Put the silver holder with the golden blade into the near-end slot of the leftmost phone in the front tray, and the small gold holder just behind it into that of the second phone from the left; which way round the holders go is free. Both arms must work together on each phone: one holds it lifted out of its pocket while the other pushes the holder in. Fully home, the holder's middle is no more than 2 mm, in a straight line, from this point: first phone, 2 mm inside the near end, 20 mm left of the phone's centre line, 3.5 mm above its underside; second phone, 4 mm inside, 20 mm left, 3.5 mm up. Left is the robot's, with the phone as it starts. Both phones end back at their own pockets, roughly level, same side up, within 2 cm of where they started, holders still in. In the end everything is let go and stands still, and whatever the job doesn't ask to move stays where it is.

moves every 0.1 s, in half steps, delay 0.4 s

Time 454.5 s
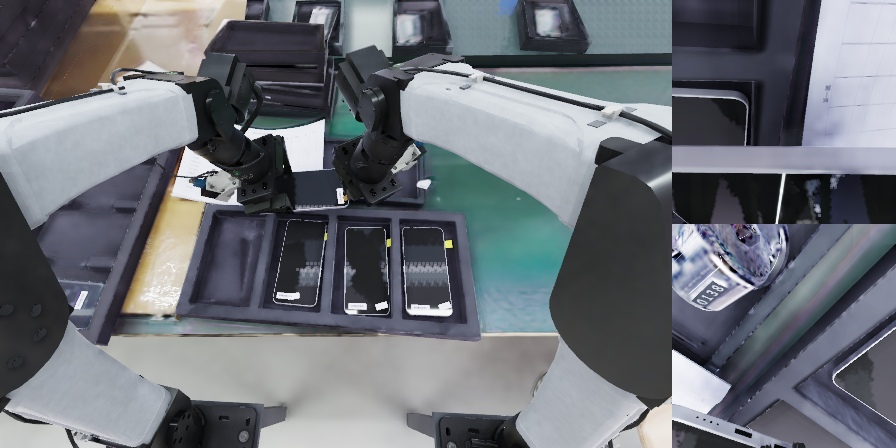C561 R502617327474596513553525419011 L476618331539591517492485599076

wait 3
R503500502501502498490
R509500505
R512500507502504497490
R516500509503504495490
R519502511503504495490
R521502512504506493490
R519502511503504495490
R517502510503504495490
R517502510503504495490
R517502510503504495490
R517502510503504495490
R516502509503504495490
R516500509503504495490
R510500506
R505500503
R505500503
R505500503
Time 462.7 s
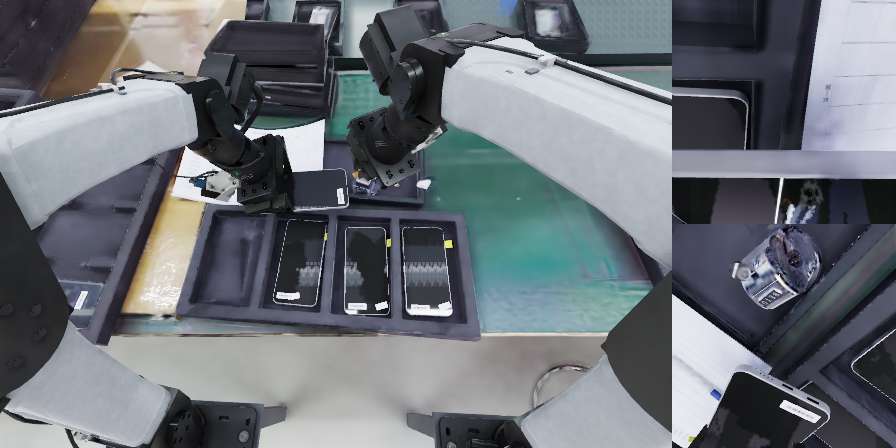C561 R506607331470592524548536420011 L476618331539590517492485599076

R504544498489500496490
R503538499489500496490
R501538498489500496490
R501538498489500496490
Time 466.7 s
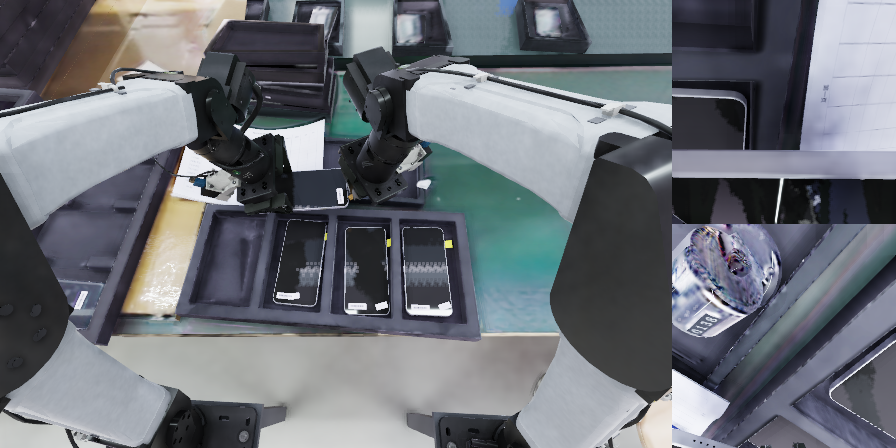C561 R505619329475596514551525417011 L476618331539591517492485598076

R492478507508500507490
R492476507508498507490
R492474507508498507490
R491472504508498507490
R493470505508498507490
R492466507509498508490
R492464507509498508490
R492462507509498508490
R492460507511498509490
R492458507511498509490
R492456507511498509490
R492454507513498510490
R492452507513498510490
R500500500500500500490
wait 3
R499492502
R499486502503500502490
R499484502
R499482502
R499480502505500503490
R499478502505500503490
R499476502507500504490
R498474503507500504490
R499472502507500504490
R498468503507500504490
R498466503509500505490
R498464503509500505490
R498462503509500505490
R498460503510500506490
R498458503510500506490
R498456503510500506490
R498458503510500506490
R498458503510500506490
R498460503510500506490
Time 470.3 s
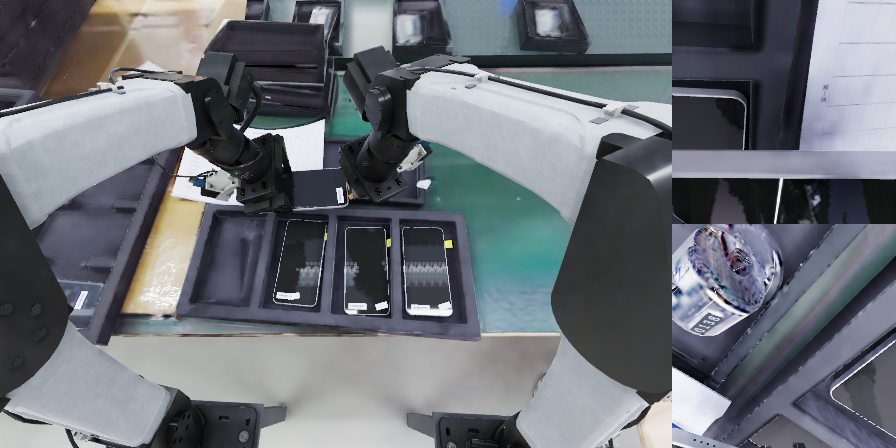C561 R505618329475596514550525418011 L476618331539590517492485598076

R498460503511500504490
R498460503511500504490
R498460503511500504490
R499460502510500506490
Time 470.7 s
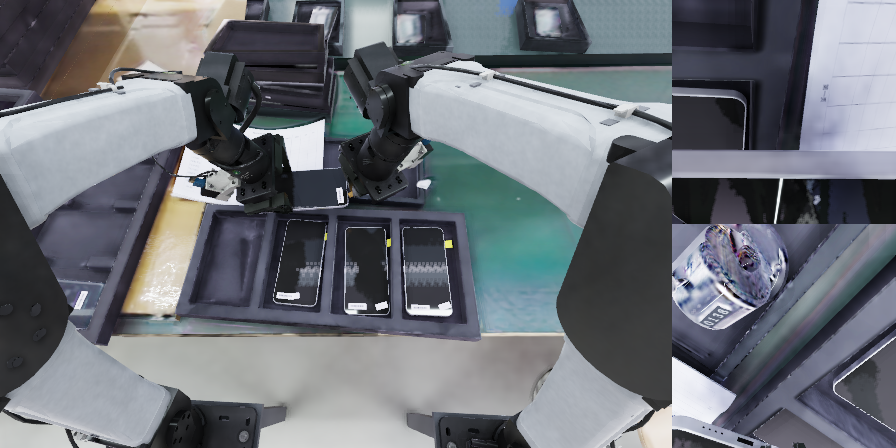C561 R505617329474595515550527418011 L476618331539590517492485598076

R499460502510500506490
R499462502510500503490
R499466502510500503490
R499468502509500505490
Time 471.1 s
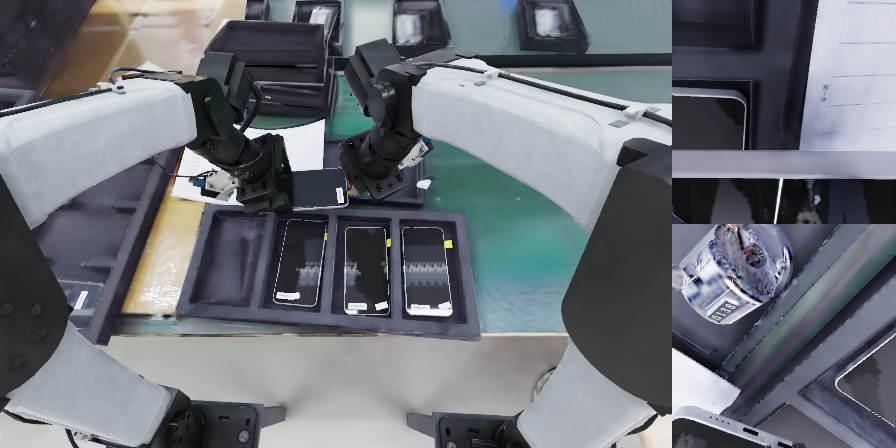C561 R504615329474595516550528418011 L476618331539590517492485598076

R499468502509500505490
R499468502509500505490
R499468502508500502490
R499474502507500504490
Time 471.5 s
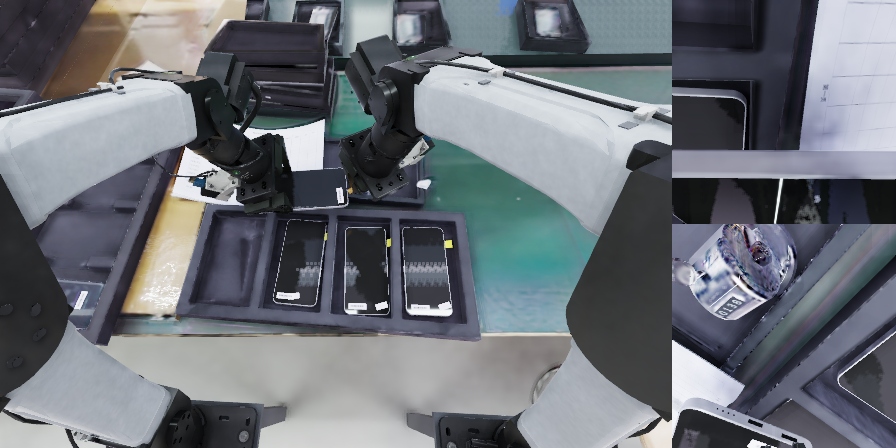C561 R504614329473595517550529418011 L476618331539590517492485598076

R499486502
hold
hold
hold
R510488503
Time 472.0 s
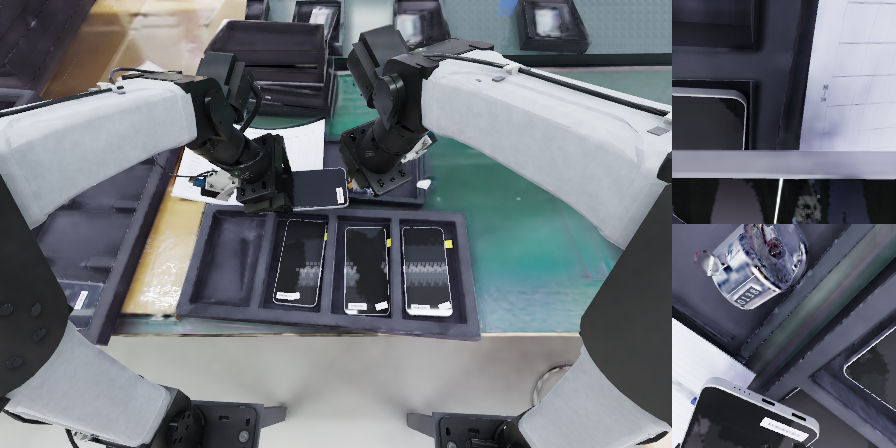C561 R504610329471594521550533420011 L476618331539590517492485598076

R517474507503500502490
R519470511
R519468518510500503490
R518472520510500503490
R512478516508498502490
R506484513508498502490
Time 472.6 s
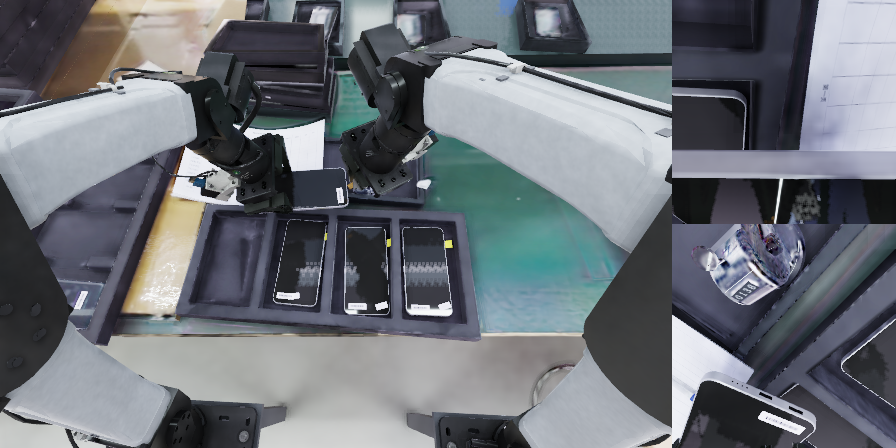C561 R505609329471594520549532419011 L476618331539590517492485598076

R499488509506498501490
R493488505506498501490
R495492501
R498494503
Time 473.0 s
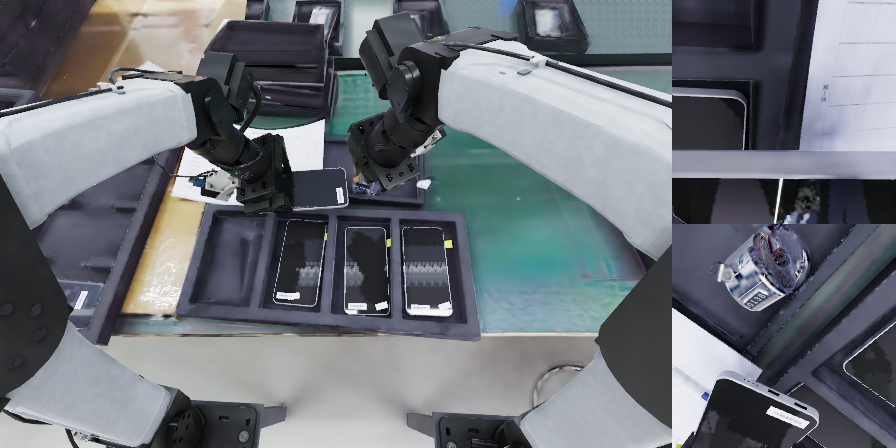C561 R507607330470593522548535420011 L476618331539590517492485598076

hold
hold
hold
R503518502495500497490
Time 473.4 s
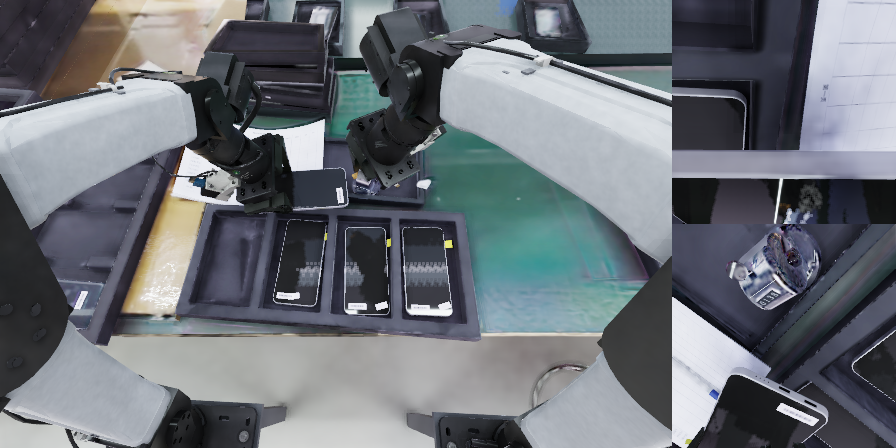C561 R506606331469592524548537420011 L476618331539590517492485598076

R504534500491502495490
R506540501490502494490
R506550501486502492490
R504558500485502494490
R504556500485502494490
R504550500487502495490
R504548500488502493490
R503548499488502493490
R503548499487500495490
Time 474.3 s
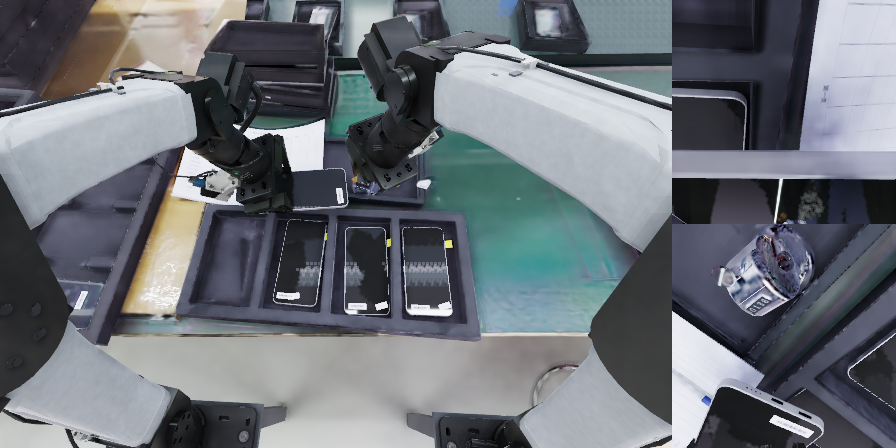C561 R506610331471593521548534419011 L476618331539590517492485598076

R503544499489500496490
R500536500491500495490
R500530500493500496490
R500528500493500496490
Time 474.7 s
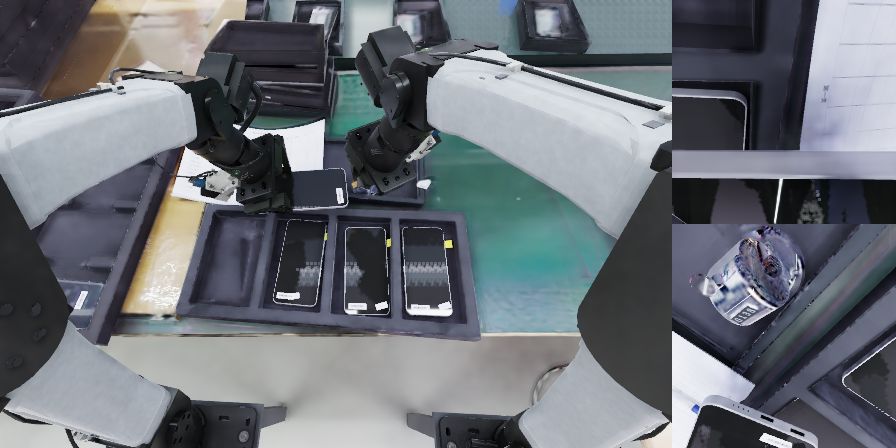C561 R506613330472594519549531418011 L476618331539590517492485598076

R500528500493500496490
R500528500493500496490
R500528500493500496490
R500528500493500496490
R500522500495500497490
R500510500
hold
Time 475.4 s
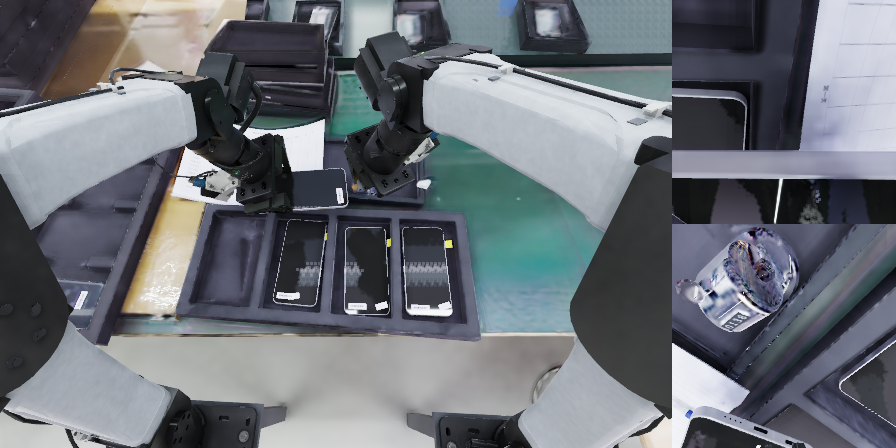C561 R506615330472595517549529418011 L476618331539590517492485598076

hold
hold
R497498501
R494498499501498498490
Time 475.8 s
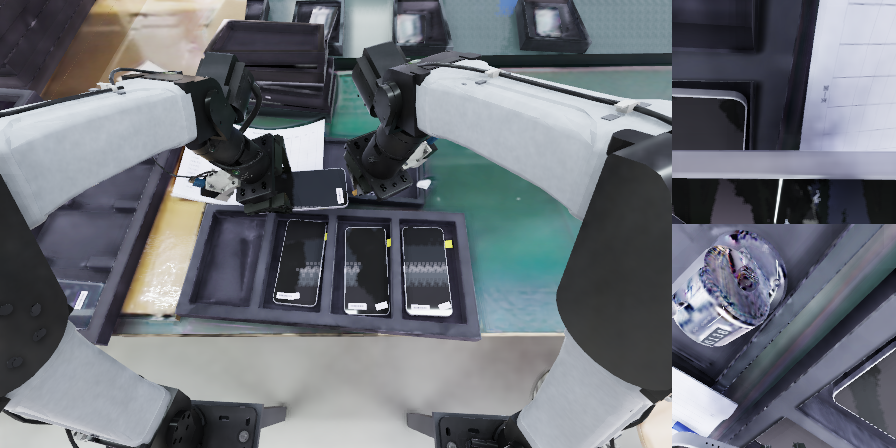C561 R506618330473595515549526417011 L476618331539590517492485598076

R494498499
R494496499
R496496500501498498490
R496496500
R496496500
R496498500
R496498500501498498490
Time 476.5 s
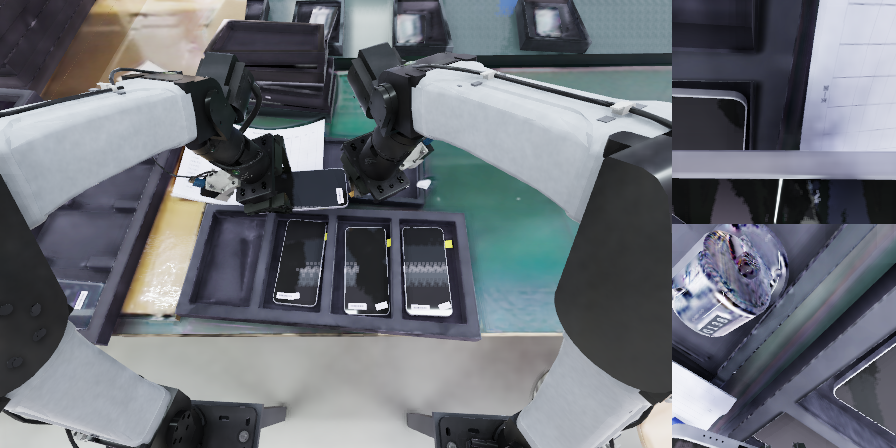C561 R505618329473595514550526418011 L476618331539590517492485598076

R498498499
R497498501
R497498498
R497498498501498498490
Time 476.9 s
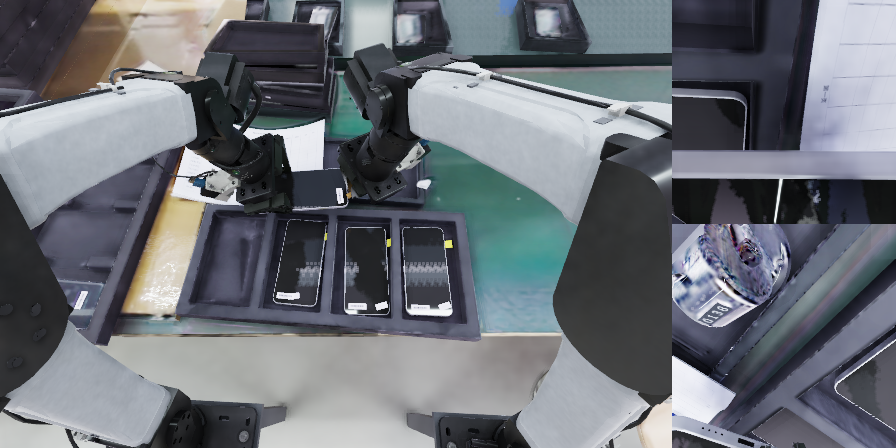C561 R504618329473595514551526418011 L476618331539590517492485598076

R497498498
R497498498
R496498500501498498490
R497498498
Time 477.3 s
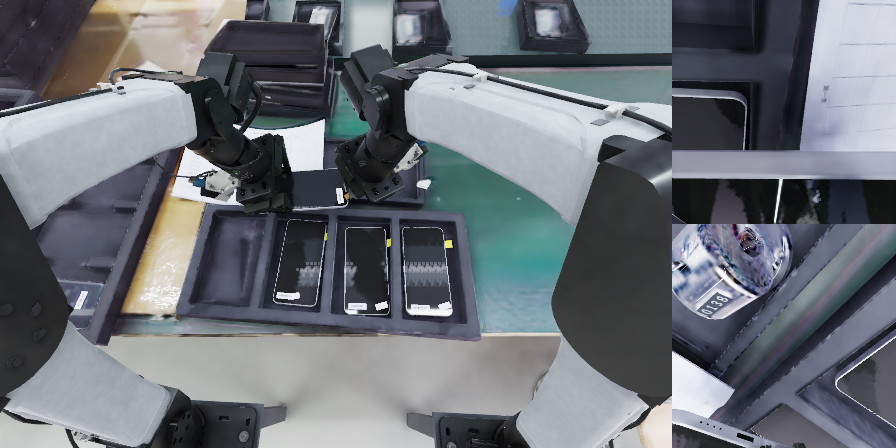C561 R503618328473595514552526419011 L476618331539590517492485598076

R498498499
hold
hold
hold
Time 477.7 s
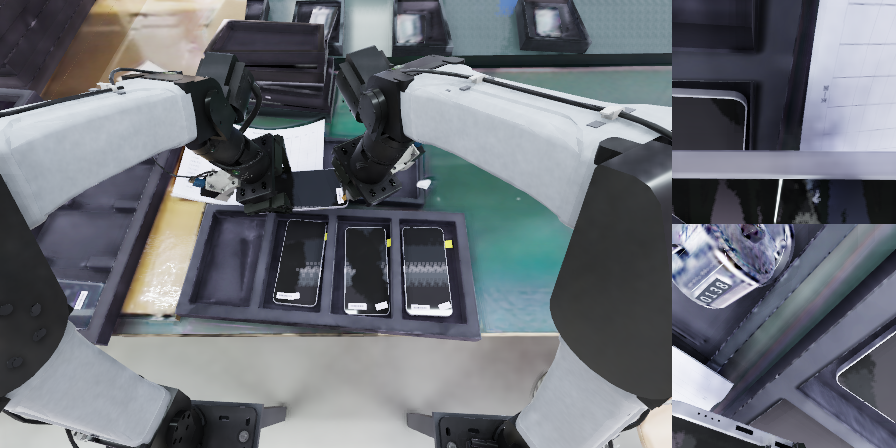C561 R502618327473595513553526420011 L476618331539590517492485598076

hold
hold
hold
hold
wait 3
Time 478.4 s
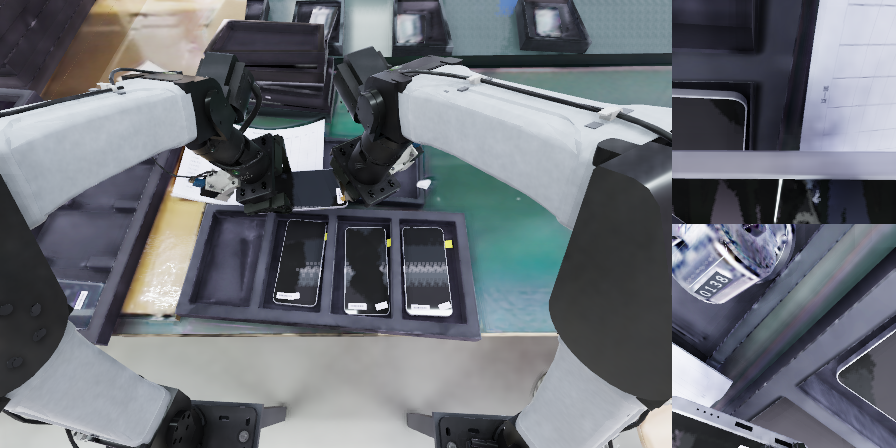C561 R501618327473595513553526420011 L476618331539590517492485598076

R502498504
R508500507502502497490
R512500507
R514502508502504497490
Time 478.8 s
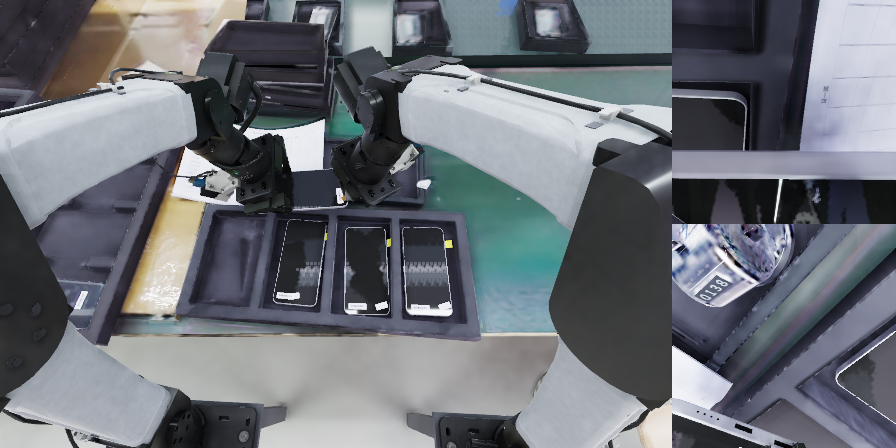C561 R502617327474595514553526420011 L476618331539590517492485598076

R516502509
R516502509502504497490
R512502507
R510502506
R509502505
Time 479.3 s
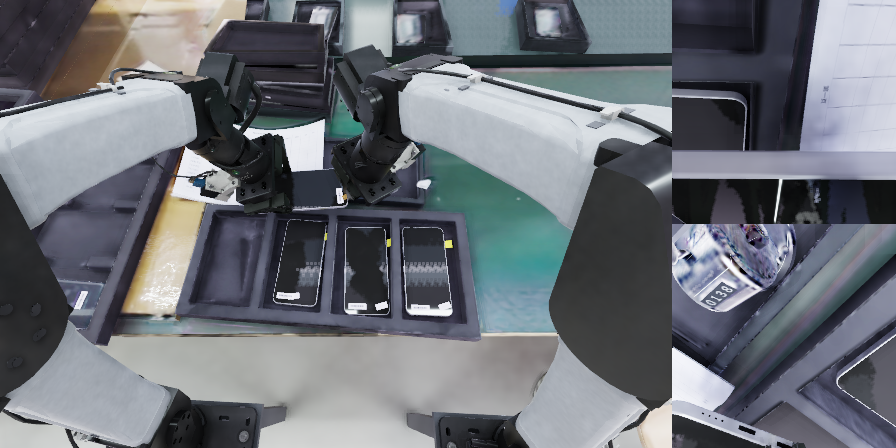C561 R502617328475596515553526420011 L476618331539590517492485598076

R507502504
R507502504
R507502504
R507502504
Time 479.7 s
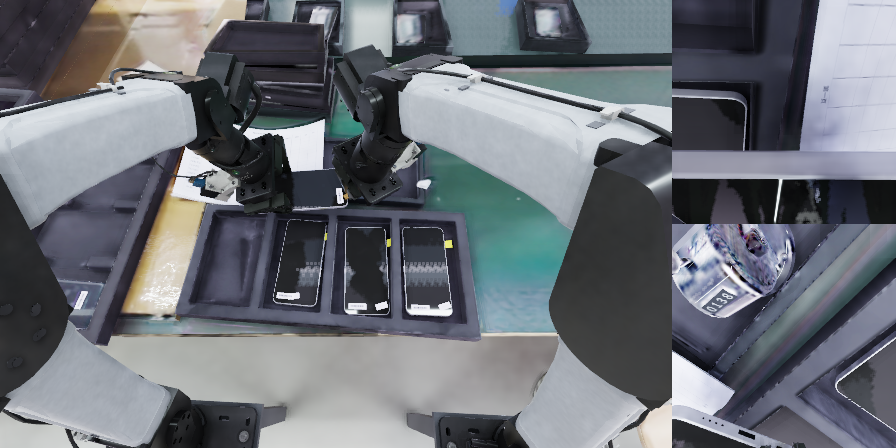C561 R503617328476596515553526420011 L476618331539590517492485598076

R507502504
R505502503
R503502502
hold
R505480503503500502490
R510458506504500505490
R516444509509502508490
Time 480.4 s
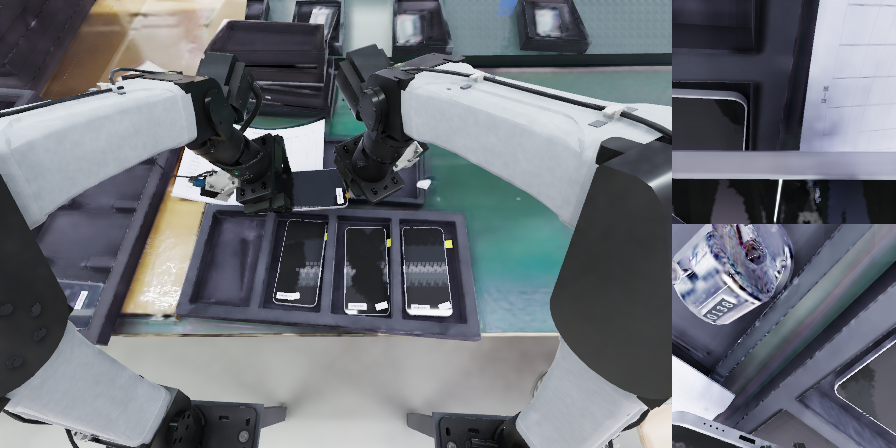C561 R504617329476596516553526419011 L476618331539590517492485598076

R513432514515500511490
R507430511515498513490
R504432509517496514490
R495444504514496512490
R487452499512496511490
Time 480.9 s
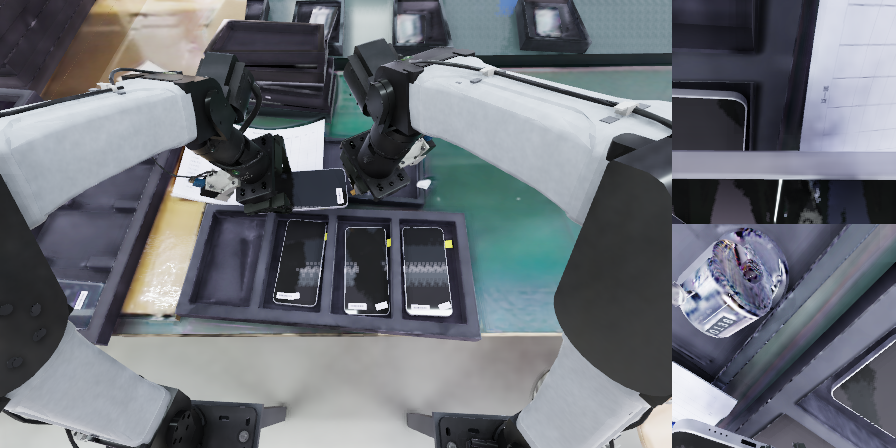C561 R507615330477596517550527418011 L476618331539590517492485598076

R479462492508494509490
R475466488507494508490
R475468488506496510490
R478468490506496510490
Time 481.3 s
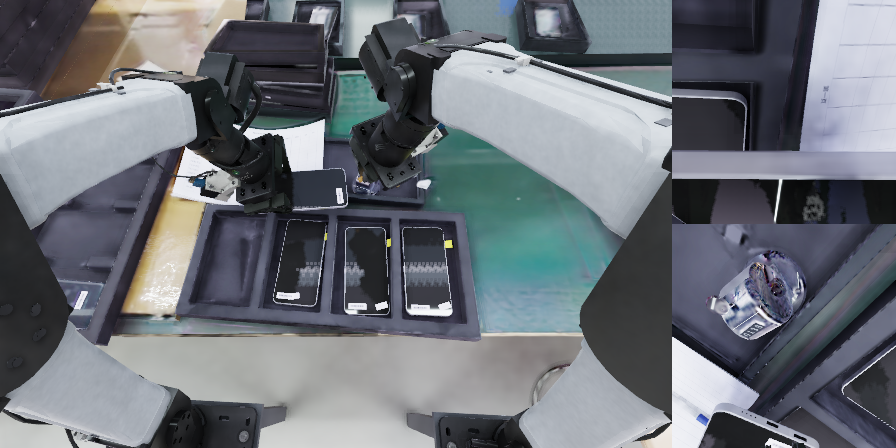C561 R509610332475594522548532419011 L476618331539590517492485598076

R479470488505496507490
R480472486505494507490
R480472486505494507490
R480472486504494509490
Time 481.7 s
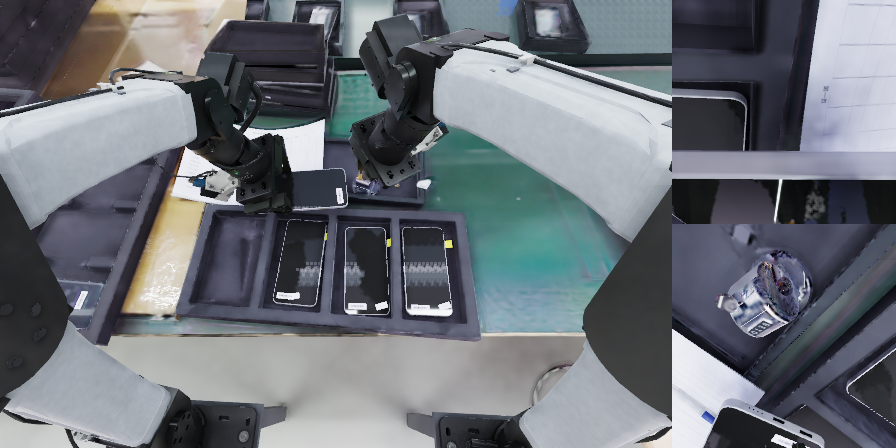C561 R508609333474594524548534419011 L476618331539590517492485598076

R484478488503496506490
R491490492
R497502494
R499506497
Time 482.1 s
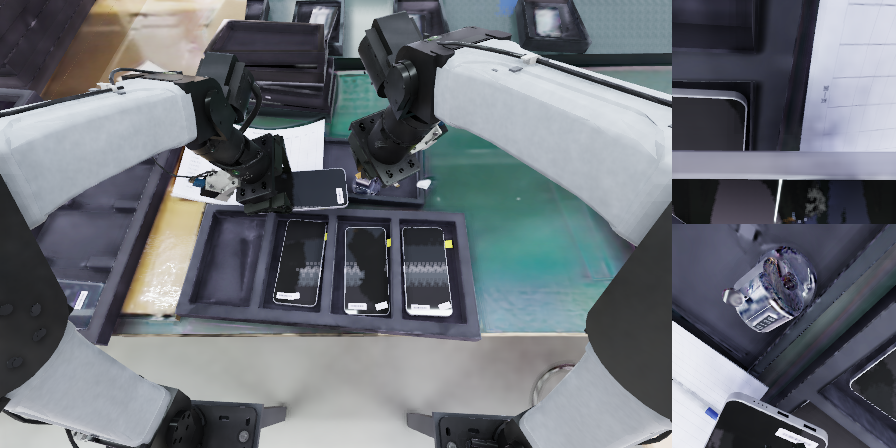C561 R507607332472593525548536420011 L476618331539590517492485598076

R500506496
R502506497
R502506497
R501504498
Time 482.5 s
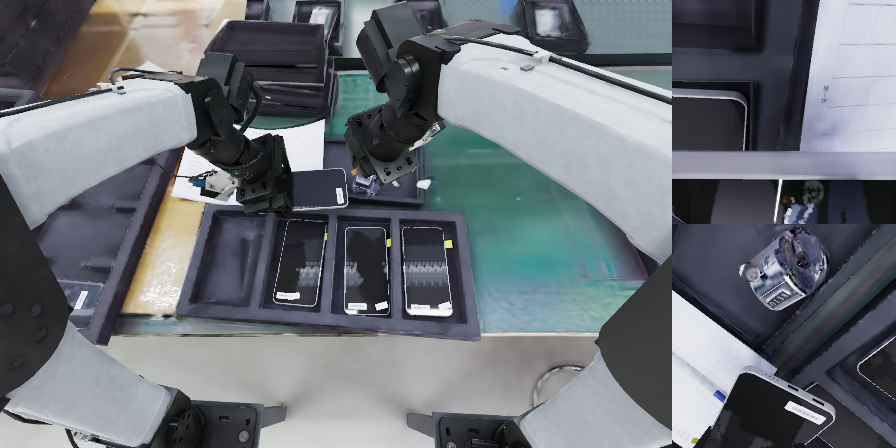C561 R506605332470592526548538421011 L476618331539590517492485598076

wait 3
R504522498493502496490
R506538497487502495490
R509544496485502494490
R508554498483502493490
R507554500485502494490
R507552500485502494490
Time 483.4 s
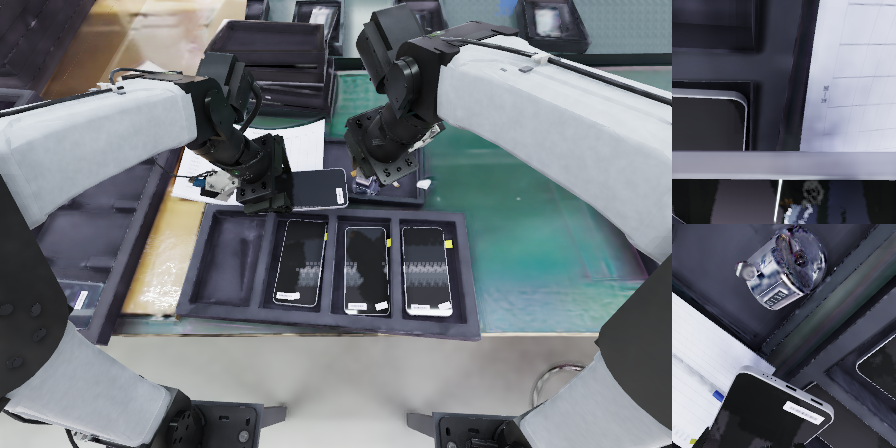C561 R506606331470592525548537420011 L476618331539590517492485598076

R507548500487502495490
R507546500488502493490
R507538500490502494490
R505538499491502495490
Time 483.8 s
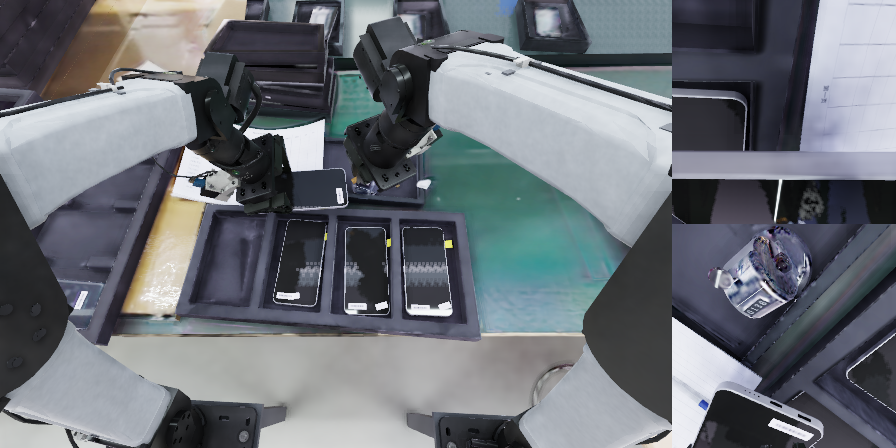C561 R506610331472594520549532419011 L476618331539590517492485598076

R504538498489502496490
R503540499489500496490
R501536498490500497490
R501528498493500496490
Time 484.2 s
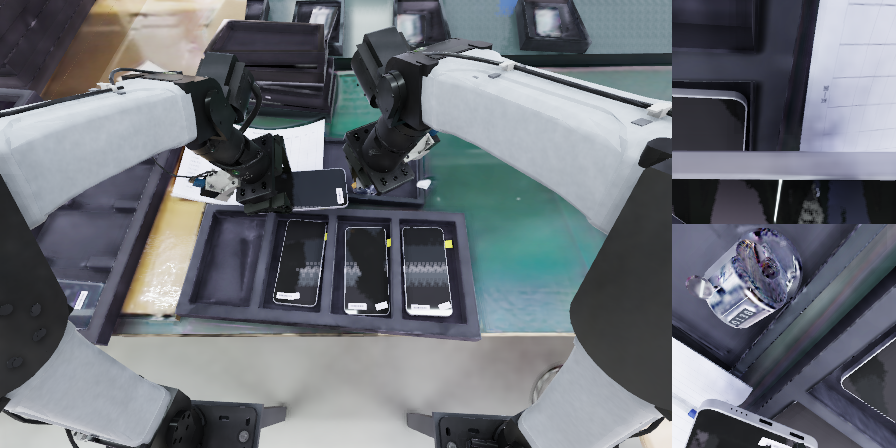C561 R506613331473595518549530418011 L476618331539590517492485598076

R502524501495500497490
R502524501495500497490
R503522499495500497490
R503524499495500497490
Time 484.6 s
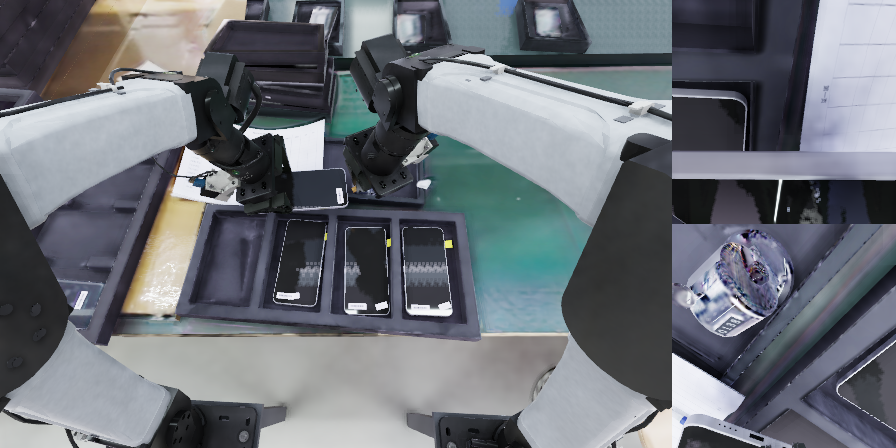C561 R506615330474595516549528417011 L476618331539590517492485598076

R502520501495500497490
R502514501
R500506500
hold
R499496502
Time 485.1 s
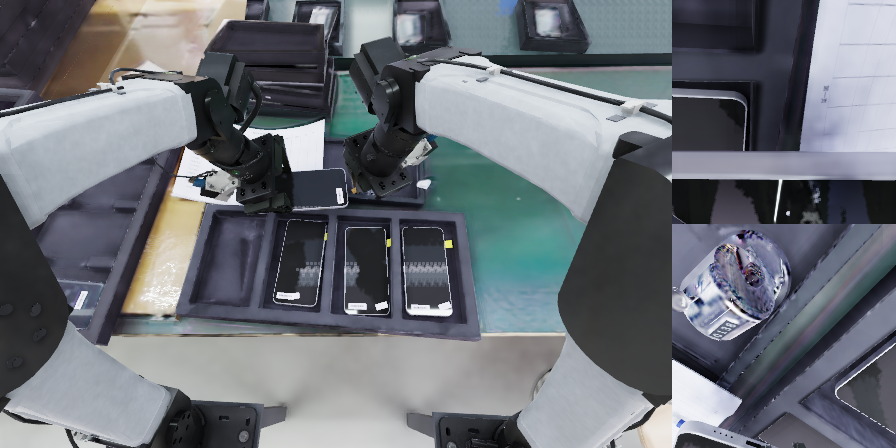C561 R506617330475596515549526417011 L476618331539590517492485598076

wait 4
R499496502
R499496502
R499496502
R499496502
R499496502
R499496502
R499496502
R499496502
R499496502
R499496502
R499496502
hold
hold
R498498499
R495498497
R493496496500498500490
R491494495
R492496498502498501490
R494498499
R494498499
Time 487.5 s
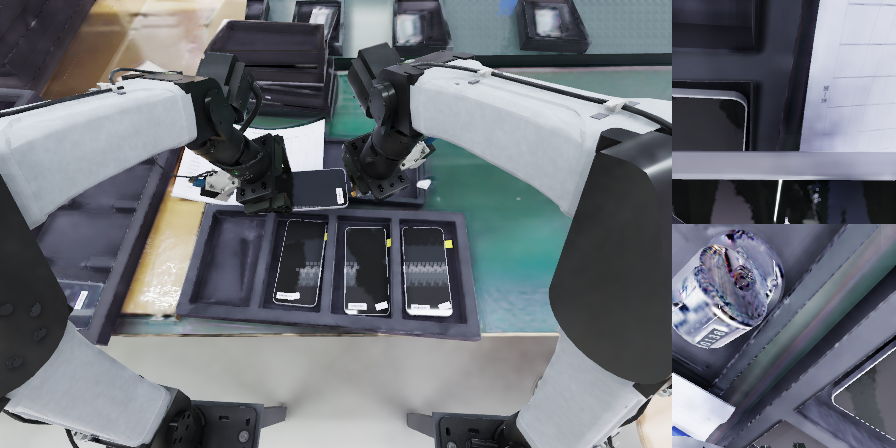C561 R506618330475596513550524417011 L476618331539590517492485598076

R492498498502498501490
R493498496
R492498498
R493498496502498501490
